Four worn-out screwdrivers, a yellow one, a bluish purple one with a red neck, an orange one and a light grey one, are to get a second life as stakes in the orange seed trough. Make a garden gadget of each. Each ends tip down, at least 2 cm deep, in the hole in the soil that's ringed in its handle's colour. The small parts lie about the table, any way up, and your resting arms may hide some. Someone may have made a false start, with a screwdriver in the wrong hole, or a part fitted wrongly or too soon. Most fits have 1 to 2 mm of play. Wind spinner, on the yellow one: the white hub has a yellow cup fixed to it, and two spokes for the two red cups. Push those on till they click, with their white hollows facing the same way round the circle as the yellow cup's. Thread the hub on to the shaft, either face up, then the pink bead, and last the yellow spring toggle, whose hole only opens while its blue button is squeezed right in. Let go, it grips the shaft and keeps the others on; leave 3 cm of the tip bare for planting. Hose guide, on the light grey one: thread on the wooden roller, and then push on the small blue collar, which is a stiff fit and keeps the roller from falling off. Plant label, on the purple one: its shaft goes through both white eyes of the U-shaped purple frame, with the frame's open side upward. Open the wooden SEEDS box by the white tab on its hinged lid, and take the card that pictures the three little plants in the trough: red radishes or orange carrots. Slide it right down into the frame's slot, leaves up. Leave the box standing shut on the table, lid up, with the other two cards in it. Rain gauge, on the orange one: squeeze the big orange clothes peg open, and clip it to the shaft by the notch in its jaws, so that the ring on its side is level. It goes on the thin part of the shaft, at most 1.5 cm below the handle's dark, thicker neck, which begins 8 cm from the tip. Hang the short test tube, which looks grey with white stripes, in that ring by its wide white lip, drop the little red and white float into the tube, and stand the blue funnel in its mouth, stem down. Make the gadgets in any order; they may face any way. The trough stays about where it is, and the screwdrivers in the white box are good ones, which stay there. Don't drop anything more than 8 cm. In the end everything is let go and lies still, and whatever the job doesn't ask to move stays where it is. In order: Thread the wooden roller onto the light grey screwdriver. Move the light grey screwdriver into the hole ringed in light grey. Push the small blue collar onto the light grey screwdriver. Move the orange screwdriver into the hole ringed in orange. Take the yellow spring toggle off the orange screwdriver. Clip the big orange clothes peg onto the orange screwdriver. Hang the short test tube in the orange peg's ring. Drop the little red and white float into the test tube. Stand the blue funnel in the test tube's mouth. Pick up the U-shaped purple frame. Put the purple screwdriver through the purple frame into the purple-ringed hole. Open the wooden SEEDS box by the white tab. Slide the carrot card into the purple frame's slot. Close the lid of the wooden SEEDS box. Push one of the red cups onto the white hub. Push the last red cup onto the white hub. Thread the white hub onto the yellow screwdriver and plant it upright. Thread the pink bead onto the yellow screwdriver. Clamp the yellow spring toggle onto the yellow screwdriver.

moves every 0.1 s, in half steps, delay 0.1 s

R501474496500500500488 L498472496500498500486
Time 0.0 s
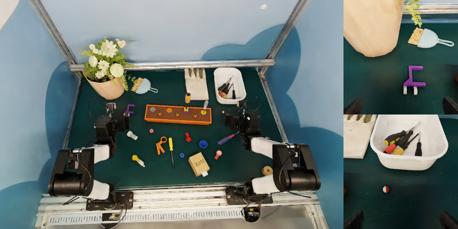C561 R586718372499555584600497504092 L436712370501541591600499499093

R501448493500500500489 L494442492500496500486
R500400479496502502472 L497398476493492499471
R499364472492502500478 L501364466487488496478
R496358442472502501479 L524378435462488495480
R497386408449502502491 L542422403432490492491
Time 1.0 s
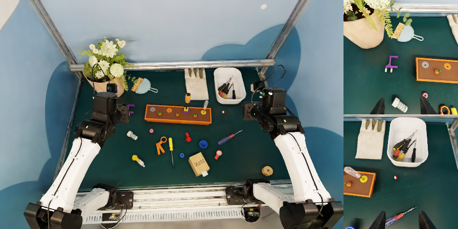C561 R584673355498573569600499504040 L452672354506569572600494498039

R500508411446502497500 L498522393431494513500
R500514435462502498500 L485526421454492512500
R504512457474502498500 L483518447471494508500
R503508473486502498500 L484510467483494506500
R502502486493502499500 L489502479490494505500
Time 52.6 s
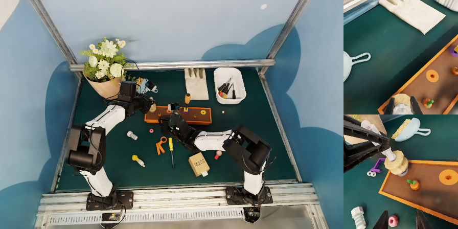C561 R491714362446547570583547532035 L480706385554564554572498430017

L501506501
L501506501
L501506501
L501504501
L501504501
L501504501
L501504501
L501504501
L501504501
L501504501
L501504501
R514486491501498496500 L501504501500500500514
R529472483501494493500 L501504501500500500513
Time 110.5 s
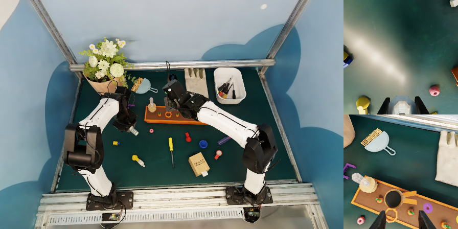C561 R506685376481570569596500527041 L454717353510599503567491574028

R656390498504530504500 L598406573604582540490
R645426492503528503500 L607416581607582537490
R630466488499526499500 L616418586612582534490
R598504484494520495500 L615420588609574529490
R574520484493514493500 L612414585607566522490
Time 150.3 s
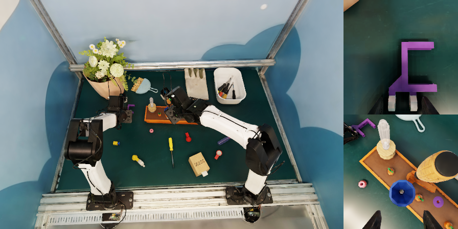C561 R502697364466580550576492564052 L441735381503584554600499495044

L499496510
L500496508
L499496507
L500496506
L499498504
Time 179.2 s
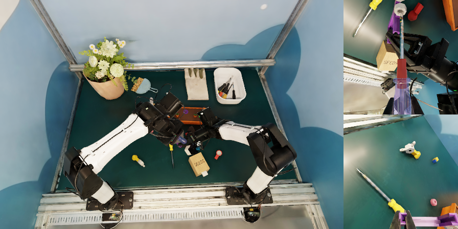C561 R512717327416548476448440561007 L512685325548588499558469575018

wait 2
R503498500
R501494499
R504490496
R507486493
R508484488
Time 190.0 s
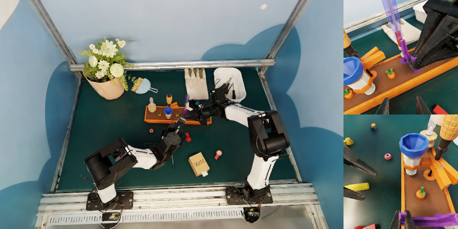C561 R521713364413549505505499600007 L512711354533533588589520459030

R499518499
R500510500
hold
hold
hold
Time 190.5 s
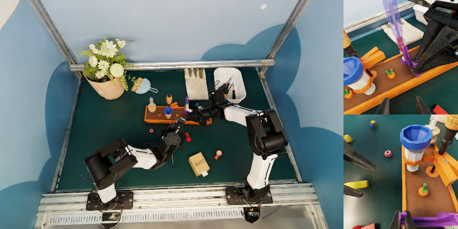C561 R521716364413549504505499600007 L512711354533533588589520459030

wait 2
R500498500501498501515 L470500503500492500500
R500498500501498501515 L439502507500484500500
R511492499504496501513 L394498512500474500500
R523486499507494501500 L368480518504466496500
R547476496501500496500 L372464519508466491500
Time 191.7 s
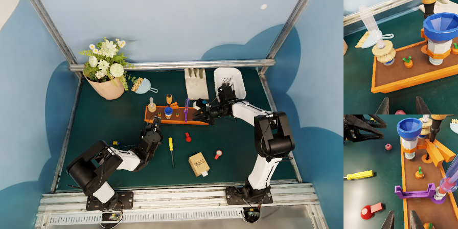C561 R531710363417556504509507599023 L481716357510538592595524480030

R548474417437548427509 L497464506511494491500
R557476384426564409507 L497466506511494491500
R564472355437582400512 L497468506511494491500
R570470345454596393509 L499468504511496491500
R575480343487602407514 L499472504508496491500
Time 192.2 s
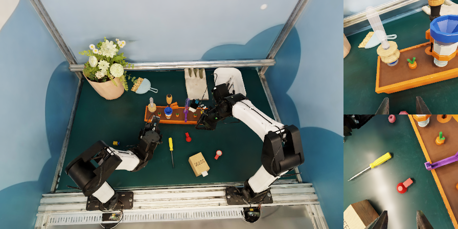C561 R534705346446584500541526588038 L481715357509537593596523482030

R579498342513606420510 L500480503505498494500
R578512360537602447510 L501492501
R568510389557596470506
R554510420566586498500
R540506439570578521500
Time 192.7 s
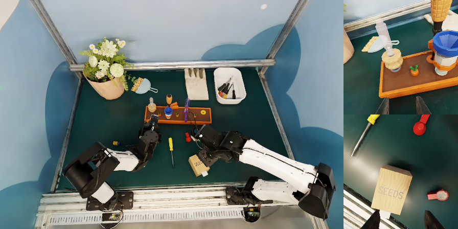C561 R540706310484596524578497563055 L481712358509533594597521484030

R527510452564564537500
R519512458557552544500
R516518471548540546500
R512522478542530543500
R511518491534520537500
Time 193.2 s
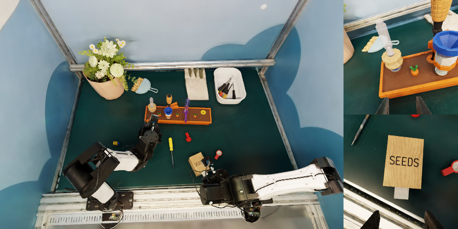C561 R543715291478583551588494548055 L481712358509533594597521484030

R506512497530512527500
R501498511524510522500
R498488520521510516500
R498480526518510513500
R501478525517508510500
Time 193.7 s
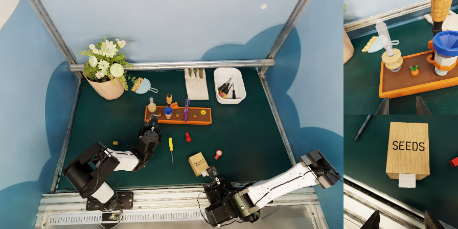C561 R544720286471576558589500545055 L481712358509533594597521484030

R503480524517506508500
R504480525517504505500
R504482522516502503500
R505486518513502501500
R505490513508500500500
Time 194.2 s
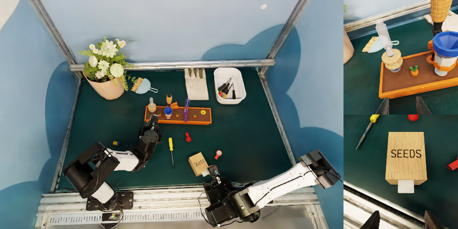C561 R544718288470573562591502542055 L481711358509533594597520484030

R506496508507500498500
R503498503
hold
hold
hold
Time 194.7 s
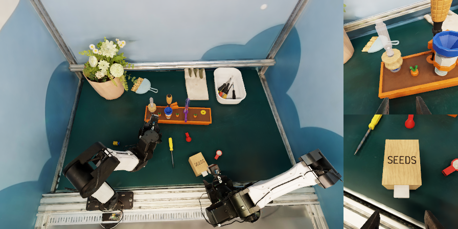C561 R544717290470570565591500542055 L481712358509533594597521484030

hold
R493516510498498496500
R488528522500496494500
R484534523498496496500
R477530517497494500500
R471524508494492503500
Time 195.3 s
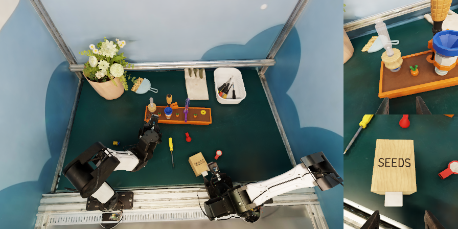C561 R545721294474570567591496540055 L481712358508533594597521484030

R471522506494492503500
R473520506493496505500
R473520506493498507500
R477514501492498509500
R480508495493496507500
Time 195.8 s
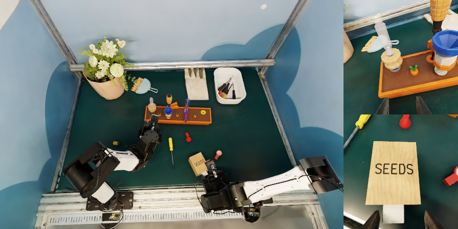C561 R543724297474569567592495540055 L481712358509533594596521484030

R481504491492494506500
R484504491493496505500
R485504492493496505500
R488504492493498505500
R490504493494498503500
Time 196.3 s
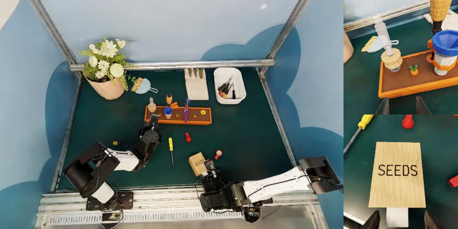C561 R542725297472569566591498541055 L481712358509534594596521484030

R494502495
R497502497
hold
hold
hold
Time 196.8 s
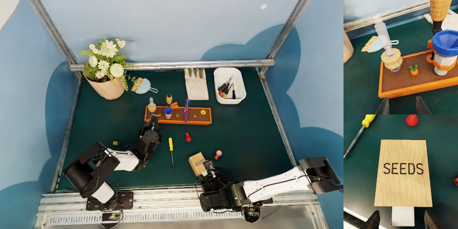C561 R541725296470570565591500542055 L481712358509534594596521484030

hold
R501500501500500500495
R501500501500500500495
R501500501500500500490
R500500500500500500490
R500500500500500500490
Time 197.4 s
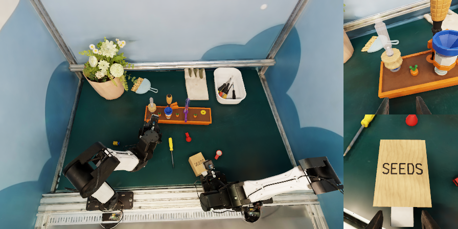C561 R541725296471570565591499542043 L481712358509534594596521484030

R500498500500500500490
R500498500500500500490
R500498500500500500490
R500500500500500500490
R500500500500500500490
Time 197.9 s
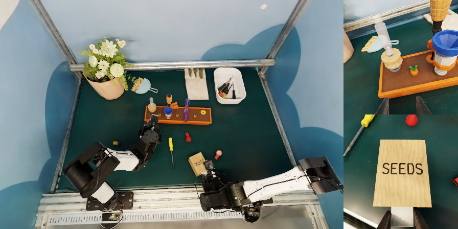C561 R541725296471570565591499542027 L481712358509534594596521484030

R500498500500500500490
R500500500500500500490
R500500500500500500495
R500500500500500500495
R496496486477488487495
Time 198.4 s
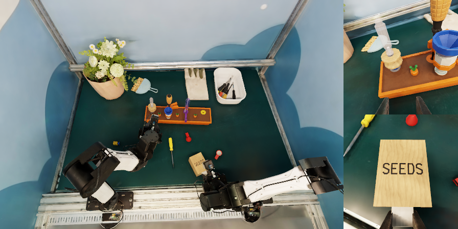C561 R541725296471570565591499542024 L481712358509534594596521484030

R492492474455476475505
R485472478438476470500
R484462482431476469500
R483454492428480470500
R480450501428484472500
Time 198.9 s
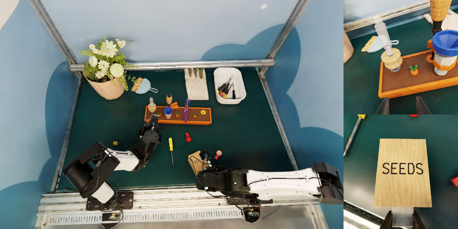C561 R540719299479587544591500542024 L481712358509534594596521484030

R482454511432488471500
R487456518436494472500
R492466515449494478500
R498474509461496481500
R501484496475494488500
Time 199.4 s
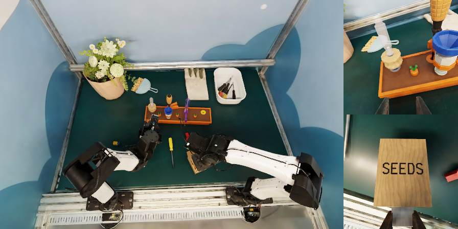C561 R537711306496600509592500540024 L481712358509534594596521484030

R502488489484494494500
R504492487490496496500
R504494487491498498500
R502494489494498497500
R501494490494498497500
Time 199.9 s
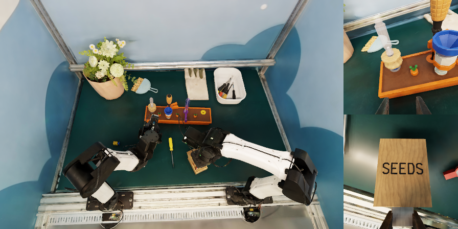C561 R537710307499600503591499541024 L481712358509534594596521484031

R501494493
R498496496
R496498499
R496500502
R496500504
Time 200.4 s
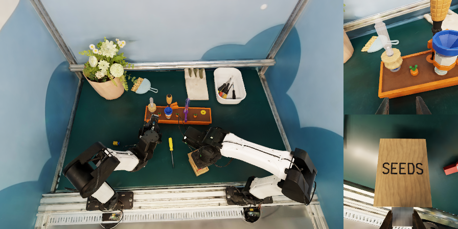C561 R537710305501600500591499542024 L481712358509534594596521484031

R496500504
R496500502
R496500502
R497500503
R497500503
R497500503
R496500502500500503514
R496500502500500503514
R496500502501500501510
hold
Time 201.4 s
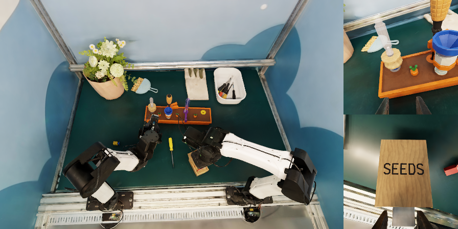C561 R537710306500600500591500542037 L481712358509534594596521484031

hold
hold
R503486500
R504474498499500499500
R506468497
R508468494
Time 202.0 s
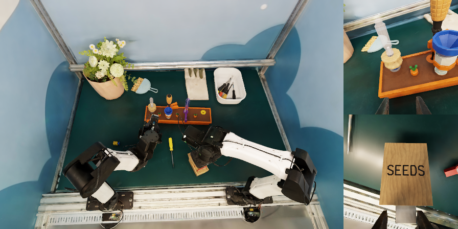C561 R536707307499600501591501542037 L481712358509534594596521484031

R514482491497500494500
R515490489495500493500
R515498489495500493500
R512498492497500494500
R510500492
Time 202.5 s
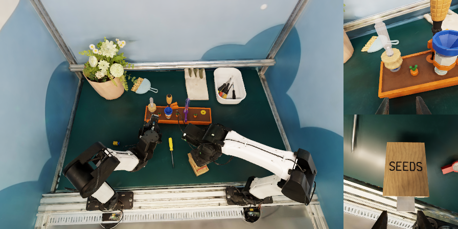C561 R536704306499600501591500542037 L481712358509534594596521484031

R508500494
R508500494
R506500497
R504500498
hold
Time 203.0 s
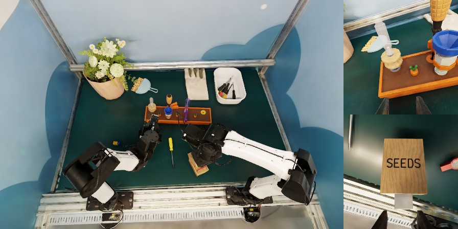C561 R537704306501600500591499542037 L481712358509534594596521484031

hold
hold
R510514492513506504500
R516528485527512506500
R523546472536508511500
R517554469539502517500
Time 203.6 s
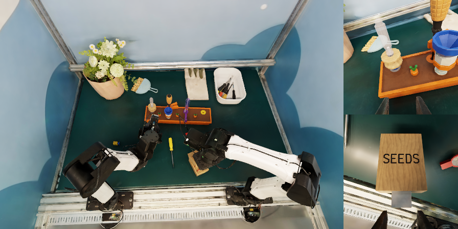C561 R539707302500600505591498541037 L481712358509534594596521484031

R501562487534496520500
R486566504529494521500
R469538537522498517500
R459506560518500513500
R451474577515500511500
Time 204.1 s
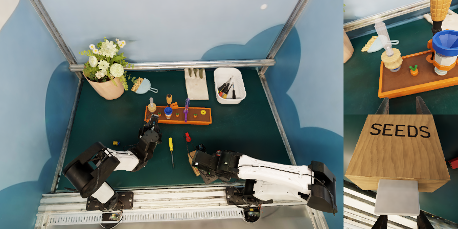C561 R542717297493598517589499545037 L481712358509534594596521484031

R452460586512500508500
R452460586510496507500
R455468586507496504500
R459486581507496501500
R461500578504498501500
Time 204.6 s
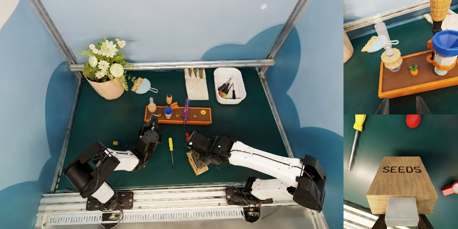C561 R534710314490597522591500542037 L481712358509534594596521484031

R468508565
R470508557504500504500
R476490532506498505500
R482472514506498505500
R489454503506496505500
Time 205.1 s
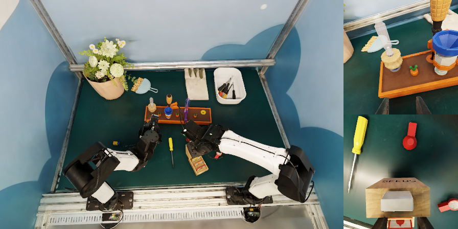C561 R531711322491597521591499541037 L481712358509534594596521484031

R496442499504496504500
R499444499
R500452497
R501472499
R503486497
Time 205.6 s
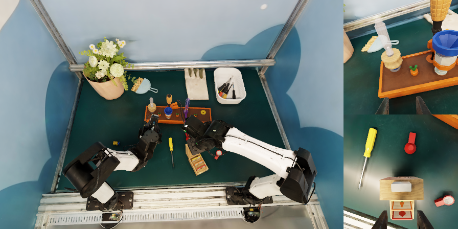C561 R530702322490597523591500541037 L481712358509534594596521484031

R499492499
R496492502
R494492503
R493492505
R493492505
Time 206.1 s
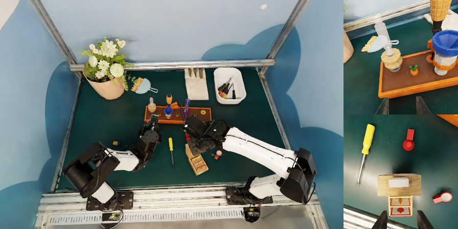C561 R531702321491597522591499541037 L481712358509534594596521484031

R493492505
R493494505
R494496503
R497498503
hold
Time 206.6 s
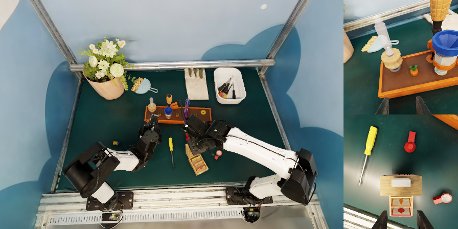C561 R530701322489597523591500542037 L481712358509534594596521484031

hold
hold
hold
R500478492500460494500
R498456482499418489500
R506452470498380482489
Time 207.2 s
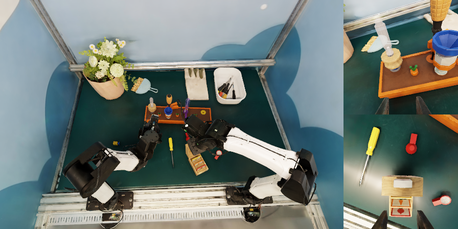C561 R529699322488597523587499549037 L481712358509534594596521484031

R518462459495360476489
R532500450491352468486
R539526449488348465492
R536556449486356465492
R533578449483364465500
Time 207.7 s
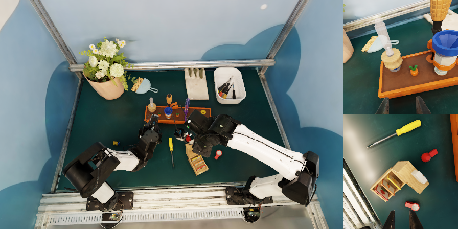C561 R531693317485598514523489597019 L481712358509534594596521484031

R532602450481390467500
R528614455480410471500
R515598465482438481500
R507580474487458488500
R502552483490478493500
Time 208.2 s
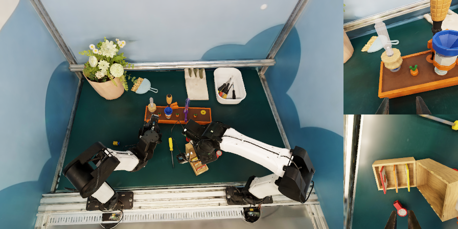C561 R535708312497600504464496593016 L481712358509534594596521484031

R503536484490488496500
R506526484488494495500
R510524483488496492500
R515524478487498491500
R515524478487500491500
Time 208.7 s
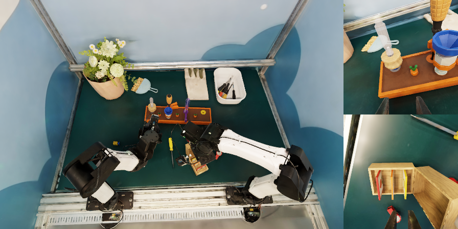C561 R534710312495600505457494590016 L481712358509534594596521484031

R515522478488500492500
R512514484491500495500
R508506488494500497500
R504502493
R503500497
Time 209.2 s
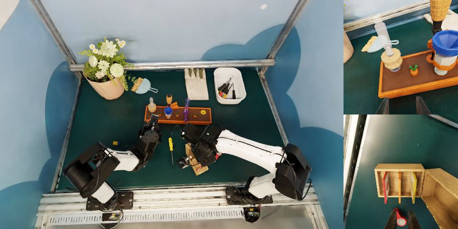C561 R535713310498600500457499590016 L481712358509534594596521484031

hold
hold
hold
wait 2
R500526500
R500552500
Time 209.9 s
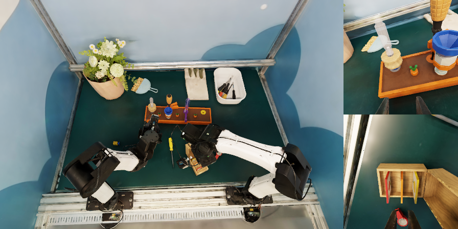C561 R536714310499600499457500590016 L481712358509534594596521484031

R499570501
R490570508
R479548514505500507500
R477532517508500510500
R479518514506500508500
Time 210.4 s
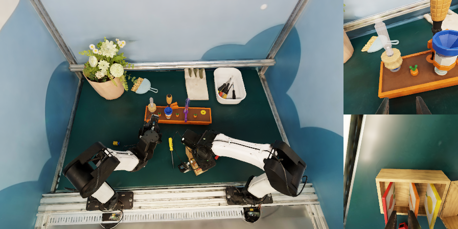C561 R538725308503600496457505590016 L481712358509534594596521484031

R481508515506500508500
R481502515506500508500
R481502515506500508500
R481500515509500508500
R482500516509500508500
R485500513507500507500
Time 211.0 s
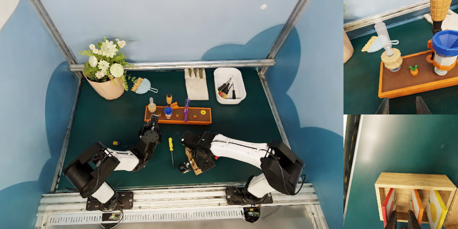C561 R538727308502600496457505590016 L481712358509534594596521484031

R491500510504500504500
R496500507
hold
hold
hold
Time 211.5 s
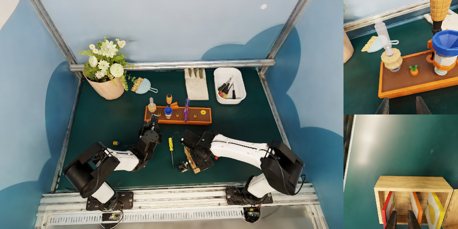C561 R536727309499600498457502590015 L481712358509534594596521484031

hold
R503498500501500499485
R503500500501500499485
R504500498
R507498495
R505498494
